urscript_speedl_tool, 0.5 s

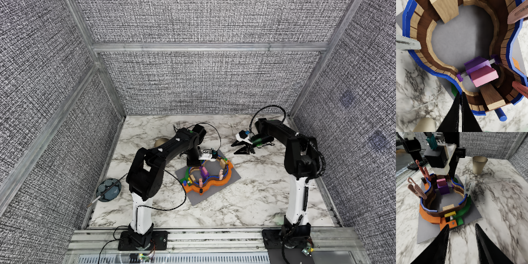R 193 771 524, -87 47 -12, -15 -3 99, 43. L -9 805 452, 17 99 1, 3 0 -100, 3. Camera 880, 0 77 64, 100 0 0

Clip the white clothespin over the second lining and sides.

speedl(in_tool([-0.014, -0.009, -0.018, 0.05, -0.06, -0.01]), a=5) # right
rq_move(133) # right
speedl(in_tool([0.000, 0.000, 0.000, 0.00, 0.00, 0.00]), a=5) # left
rq_move(255) # left
